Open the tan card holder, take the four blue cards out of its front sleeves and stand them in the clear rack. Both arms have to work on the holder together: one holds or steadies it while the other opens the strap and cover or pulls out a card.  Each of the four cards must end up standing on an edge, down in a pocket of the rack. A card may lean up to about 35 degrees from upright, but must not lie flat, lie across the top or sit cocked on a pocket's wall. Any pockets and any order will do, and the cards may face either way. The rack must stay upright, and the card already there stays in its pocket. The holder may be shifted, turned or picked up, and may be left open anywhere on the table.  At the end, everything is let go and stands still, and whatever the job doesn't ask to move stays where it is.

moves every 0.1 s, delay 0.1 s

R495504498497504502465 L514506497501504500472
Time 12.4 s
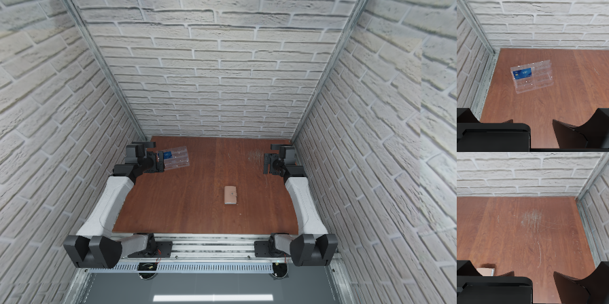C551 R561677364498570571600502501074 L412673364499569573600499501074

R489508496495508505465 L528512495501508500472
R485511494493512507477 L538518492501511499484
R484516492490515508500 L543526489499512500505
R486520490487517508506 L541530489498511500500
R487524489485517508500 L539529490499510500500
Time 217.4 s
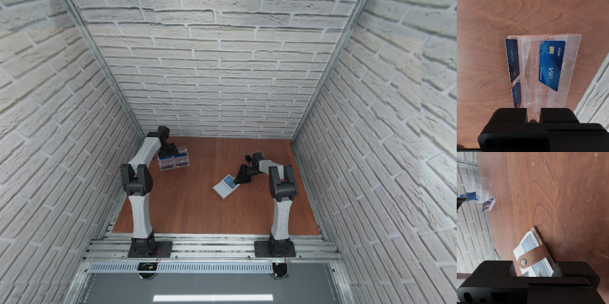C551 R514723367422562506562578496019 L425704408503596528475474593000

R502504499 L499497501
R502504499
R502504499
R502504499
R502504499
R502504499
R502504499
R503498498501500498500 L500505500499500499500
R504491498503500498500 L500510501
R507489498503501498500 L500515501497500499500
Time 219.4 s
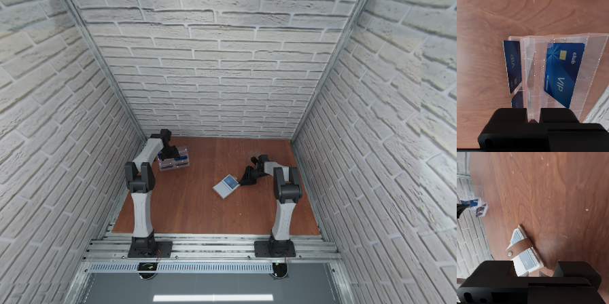C551 R522724366426567511566574489019 L424713408503598521474480594000

R500495506500500504500 L501506501
R499497506500500504500 L501504500
R499495506500500504500 L501503500
R499491508502500504500 L501503500
R499488509503500504500 L501503500
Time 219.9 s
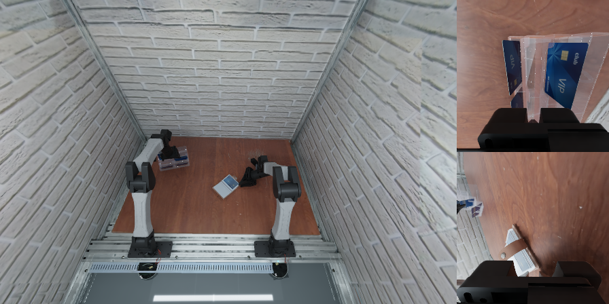C551 R522727365427567509566574487019 L424713409503598521474481595000

R499487509503500504500 L501503500
R499487509503500504500 L501502500
R500487509503500504500 L501501501
R499487509503500504500 L501501501
R499487509503500504500 L501500501
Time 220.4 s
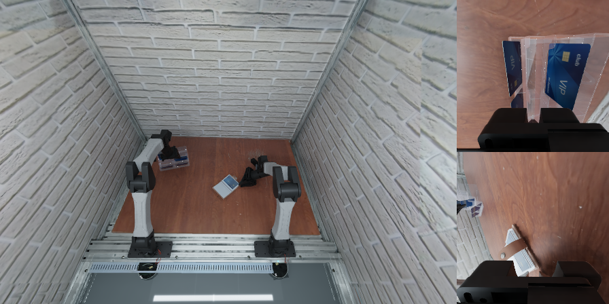C551 R522727365427567509566574487019 L424714408502598520474481595000

R499489508503500504500
R499492504502500503500
R499495501
R499497500
R499498500
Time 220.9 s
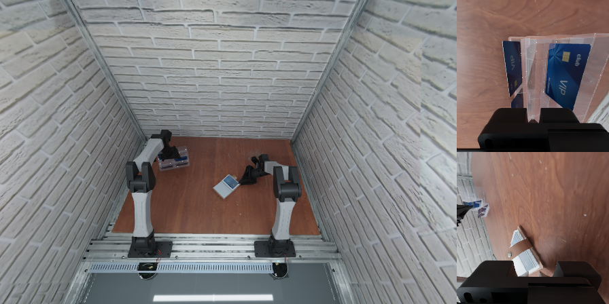C551 R522724367424565510564576488019 L424714408502598520474481595000

hold
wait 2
L501499500500501500514
L501499500500501500514
L501499500501501500509
hold
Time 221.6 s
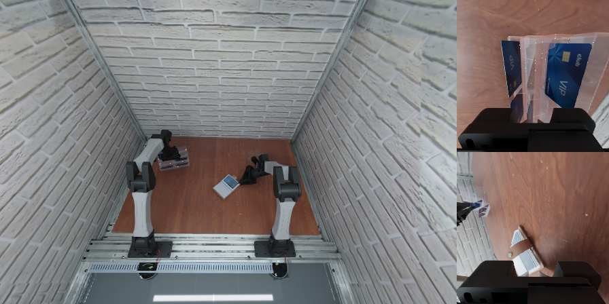C551 R522724367424564510563576488019 L424715409503598520474481595013

L501498499
L501498499
L500498499
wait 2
L500489498502500500500
L500478497504500500500
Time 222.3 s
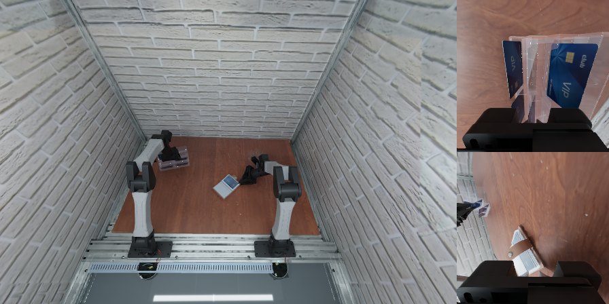C551 R522724367424564510563576488019 L424716408503598519474482595013

L500469496506500500500
L500460496508500500500
R499501500 L511462490511505500500
R498500500500499500500 L522469482514509499500
R498500500 L527479479513511499500
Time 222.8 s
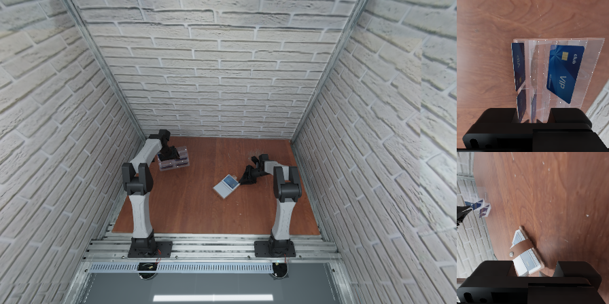C551 R522724367424564511563577489019 L424709403503597524475477594013

R497500500 L534482481515514498500
R496499500500498500500 L541481486518516498500
R495499500 L538481488517515498500
R494499500 L538480487518516497500
R493499500501498500500 L538479487519516497500
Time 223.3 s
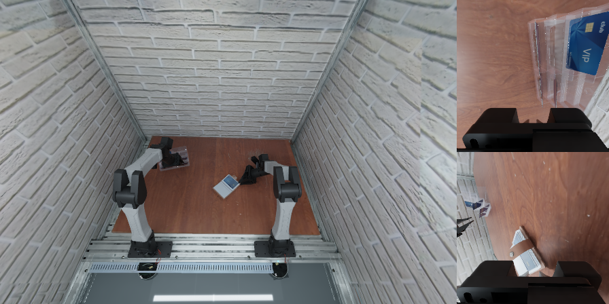C551 R522724367424564510563577489019 L436707392510593534490467594013

R493499501 L535482486518515497500
R493498502501497500500 L537483483518515498500
R492498502501497500500 L539483483518516497500
R493497502 L535484484517514497500
R492497502502497500500 L537484483517515497500
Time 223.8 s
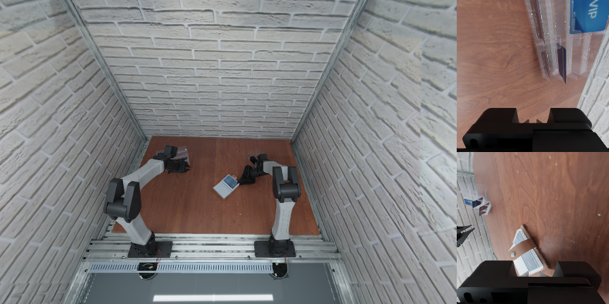C551 R520724367424564509564577491019 L448706381520587546506453588013

R491496503502497500500 L537485482518515497500
R491496503502497500500 L535486483516514497500
R491494503502497500500 L536488481516515497500
R491493504503497500500 L537488481517515497500
R492493504503497500500 L534489481516514497500
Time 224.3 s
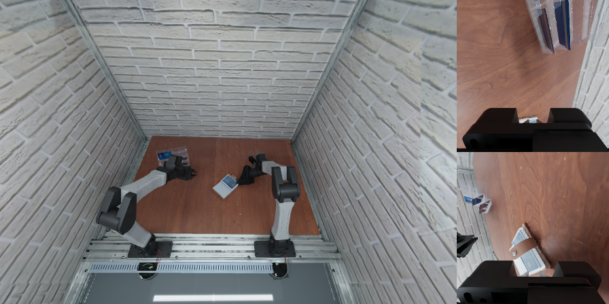C551 R518723366424564508564577492019 L459706372531578554519440577013

R493493505503498500500 L536490479516514497500
R495494505503498500500 L537490479517515496500
R496494506 L534491481516513497500
R497494506 L535492479517514497500
R497494506 L534492481517513496500
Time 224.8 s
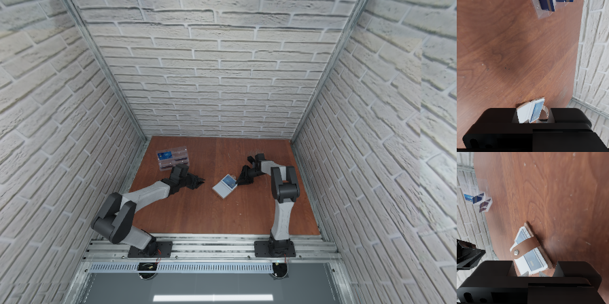C551 R517723366424564508564577494019 L472708361543570557530429564013

R498496504 L532492482516512496500
R499498501 L523490490513508497500
L519489494512506497500
L517490495512505498500
L517494492510506498500
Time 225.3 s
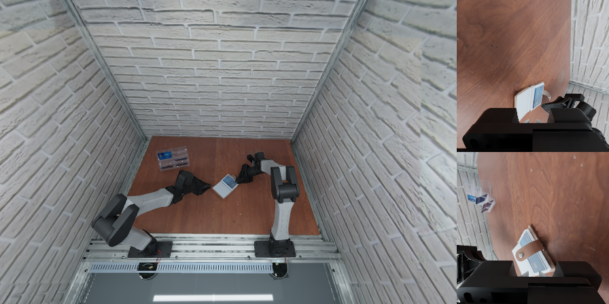C551 R517722368423564509564577496019 L480708355553561558535421551013

L515496492509505499500
L512496495508504499500
L510498495507503500500
L509500495506503500500
L509501495505502501500
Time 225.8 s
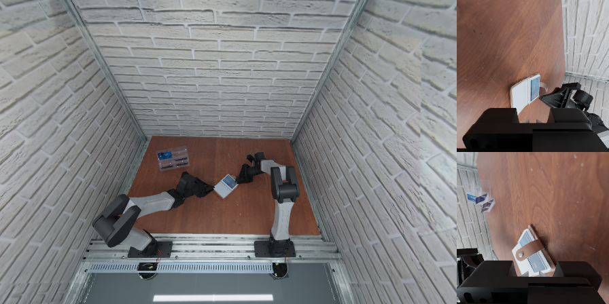C551 R517722367423564508564577496019 L485707351559556559536417542013

L509503495504502501500
L507503497504501501500
L504504499503500502500
L502506501
L501506501
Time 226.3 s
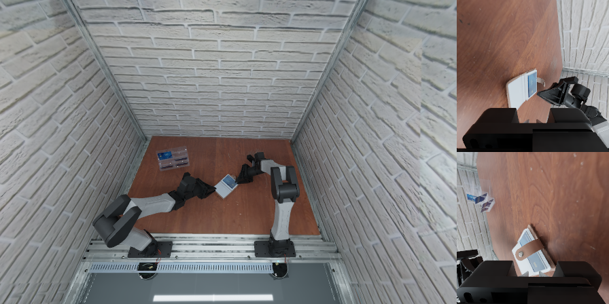C551 R517722367423564508564577496019 L487706350561553559537415538013

L501506501
L501506501
L501506501
L500505501
L499502501
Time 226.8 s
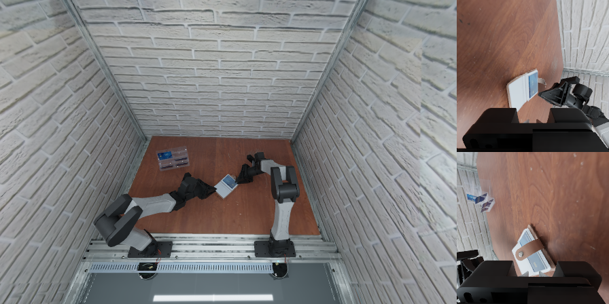C551 R517722367423564508564577496019 L487708350560554559538416538013

hold
hold
hold
hold
R497495501501500500500
R494491502503499500500
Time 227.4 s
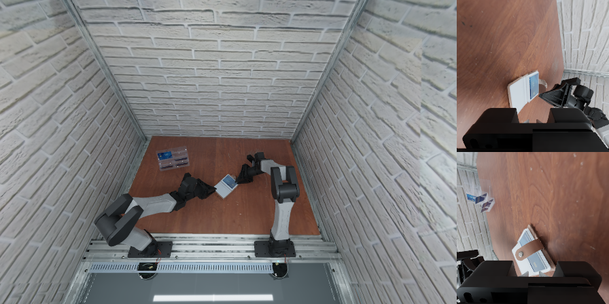C551 R517722367424564508564577496019 L487708350559554560538416538013

R490483501505498500500
R488477499507497501500
R485475493507496501500
R483477487506495501500
R481486480502494501500
